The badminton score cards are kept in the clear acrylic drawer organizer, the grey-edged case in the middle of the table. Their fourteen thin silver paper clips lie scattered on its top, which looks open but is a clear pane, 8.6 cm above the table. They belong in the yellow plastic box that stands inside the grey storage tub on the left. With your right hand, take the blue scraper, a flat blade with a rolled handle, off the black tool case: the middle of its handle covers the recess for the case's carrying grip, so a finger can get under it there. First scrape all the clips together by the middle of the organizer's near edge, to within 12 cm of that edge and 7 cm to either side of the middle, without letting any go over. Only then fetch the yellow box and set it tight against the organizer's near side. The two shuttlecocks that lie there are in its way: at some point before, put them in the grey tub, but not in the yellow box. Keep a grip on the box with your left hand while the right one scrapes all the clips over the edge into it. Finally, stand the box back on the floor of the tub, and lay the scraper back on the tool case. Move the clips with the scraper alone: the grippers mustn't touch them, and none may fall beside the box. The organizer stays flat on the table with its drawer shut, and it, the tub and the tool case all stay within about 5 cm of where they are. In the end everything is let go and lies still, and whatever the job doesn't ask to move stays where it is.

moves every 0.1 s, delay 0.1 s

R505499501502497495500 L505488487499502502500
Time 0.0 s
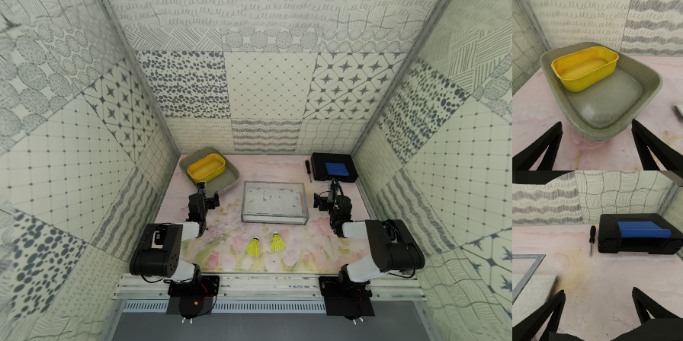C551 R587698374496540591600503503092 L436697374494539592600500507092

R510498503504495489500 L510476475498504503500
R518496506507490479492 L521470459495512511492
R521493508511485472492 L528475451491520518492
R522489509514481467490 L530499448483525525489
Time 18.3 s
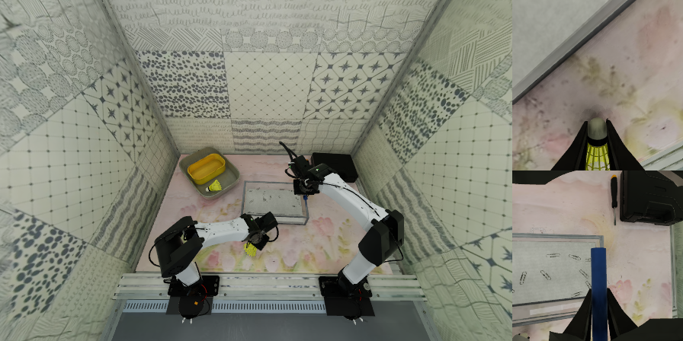C551 R554675364516590541599484498019 L503712319513598518578501438024

R497509498499501502490 L461433508502502499500
R498511496497501502490 L441446510501503501500
R498518490493500501490 L424470513500505503500
R498524485488500501490 L421484514500508503500
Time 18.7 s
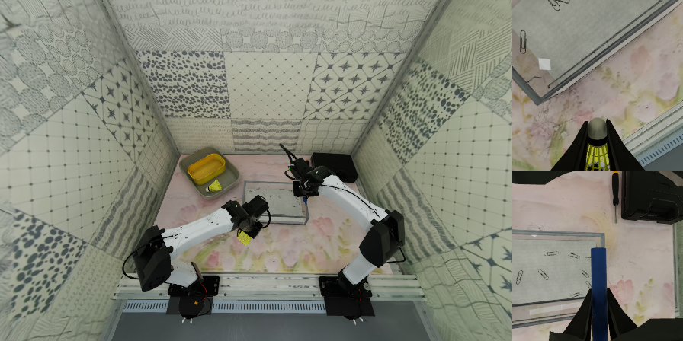C551 R554676364515590542599484498019 L489689327517596523580501441024

R488522488490499503490 L428494522502511502500
R478520490491499505490 L435499529502514502500
R468520491491499505490 L454500544504516501500
R460520493491499504490 L469500555505517500500
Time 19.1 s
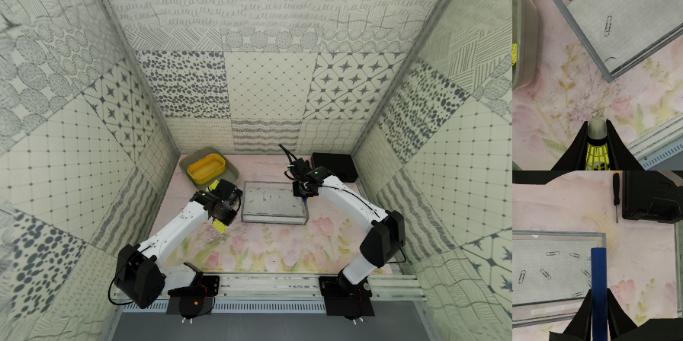C551 R553676363514590542599486497019 L467688337515596525580503441024

R458520495491499503490 L490498569508517499500
R460520495491501502490 L501495578511515499500
R462520494491502501490 L507494582512513499500
R462520495491502501490 L508494583512511499500
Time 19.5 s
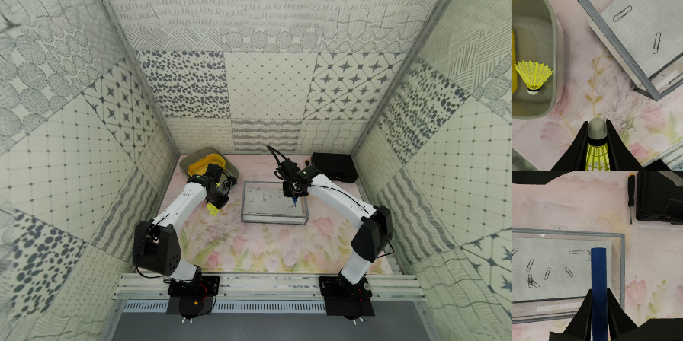C551 R540676364511590542599488500019 L461689361516595526572507431024

R463520494491502500490 L506494583512509499500
R464520494492502500490 L505495582511508499500
R464520494492502499490 L505495580511508499500
R465521494492502499490 L505496580510508499500
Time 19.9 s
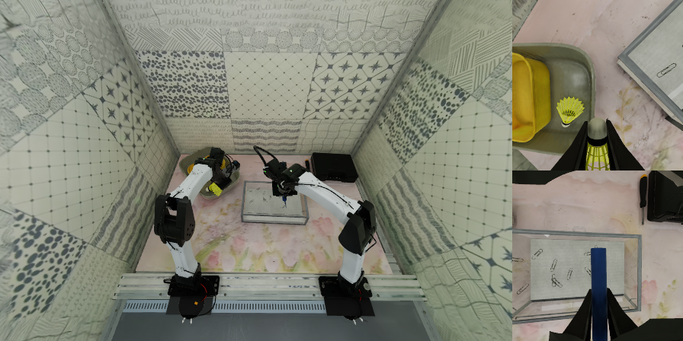C551 R528676365511590542599488500019 L461689389517592535568515428024

R479511500497503497490 L504503574508507500500
R494501505501504496490 L504510569505507500500
R498484506501504500490 L504530544498505500500
R496467507501503504490 L503547522493504500500
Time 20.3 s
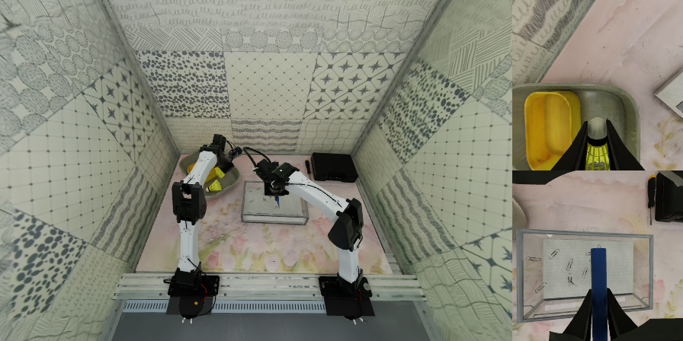C551 R522676365511590542599489499019 L462691412518589542564522426024

R481467508502503518490 L503555500490503501500
R470480506500502529490 L503552496491502500500
R455495504497501537490 L504539498495502499500
R440492508499501544490 L504532500
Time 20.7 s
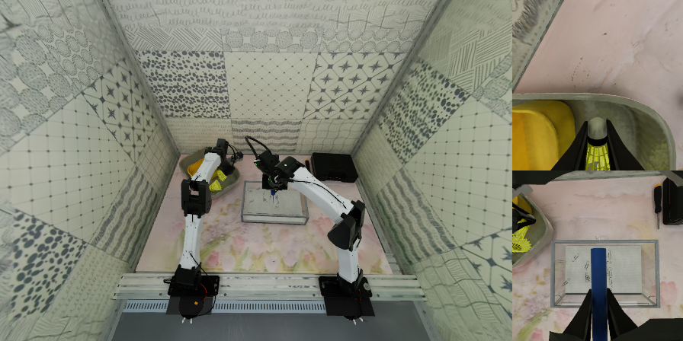C551 R516667366495590544600506499019 L461706415517593534562516423024

R425488514501502538490 L504522501
R416488516502502529490 L504514501
R433502515502501518490 L504508502501501498523
R453526509500501510490 L504507501500500498523
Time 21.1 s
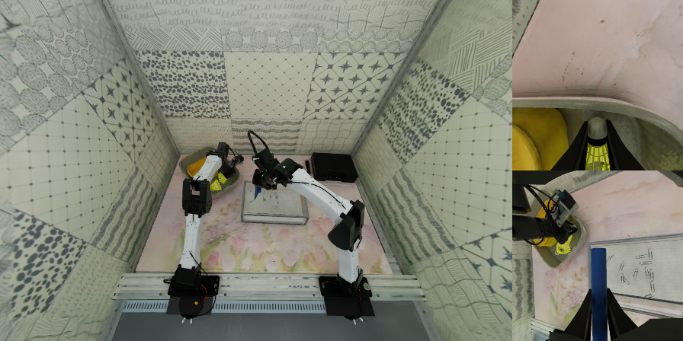C551 R498664369468583545593538497019 L462711415517593532562516423028

R481532504498501503490 L504507500500500498514
R492522508499503502490 L504506499
R493508510501502503490 L503506499
R493505509501502503490 L503502500
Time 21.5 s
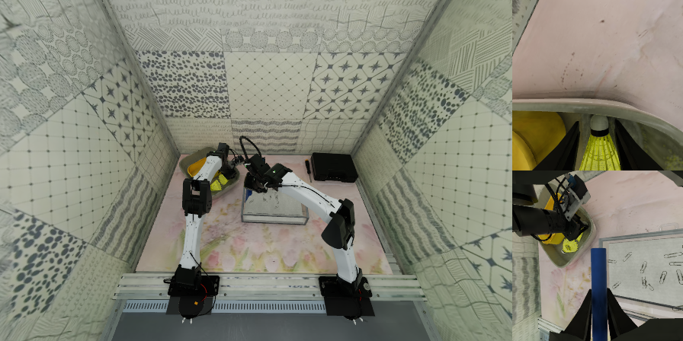C551 R491670368464582544591541497019 L462713415518593532561515423046

R495507507 L502500501
R496508507
R497508506
R498509504
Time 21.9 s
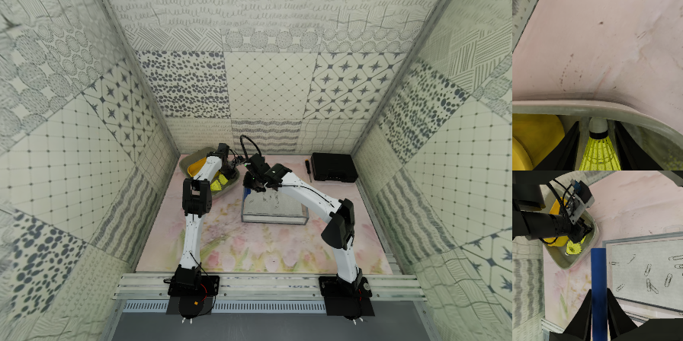C551 R490669369463581546590543497019 L462713415519593533561515423046

R500506503
R500502502
hold
hold
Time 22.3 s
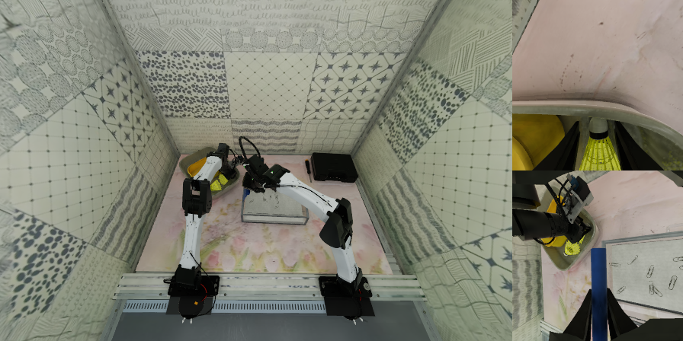C551 R489671370463581545590543496019 L462713415519592533562515423046

R501509499499500496490 L501484499501500500500
R501518499499500492490 L500466499503500500500
R503521498498500491490 L499439499506500499500
R506518497498500491490 L497412501511500498500
R507510494499500493490 L474410495512500493500
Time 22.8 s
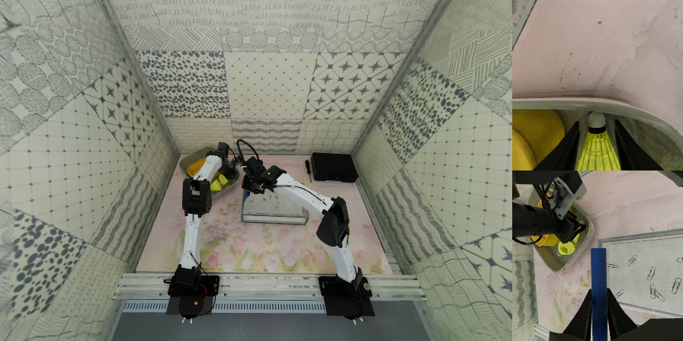C551 R489676370467584544592539495019 L462708414519593533562515423046

R509514493498499492490 L451417485510500489500
R513521489496499490490 L427440477507500486493
R516528486494499488490 L417464473503501485493
R520537482491499484490 L429489473501504486493
